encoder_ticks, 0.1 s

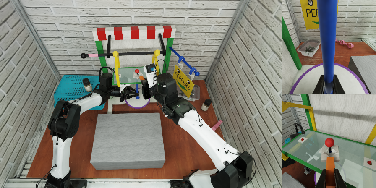R joints 31 78 76 -14 2 1, 386 -75 371, 83 47 -29, 49 -87 -1, 14. L joints -21 126 91 15 68 19, 446 -34 205, -1 -99 -13, -100 0 0, 12. Camera -115 -57 903, 62 0 -78, 0 -100 1
2406,2936,2913,1884,2069,2055,14,1809,3480,3079,2215,2823,2268,12

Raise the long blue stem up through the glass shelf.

2405,2969,2945,1884,2065,2049,0,1809,3480,3079,2215,2823,2268,0
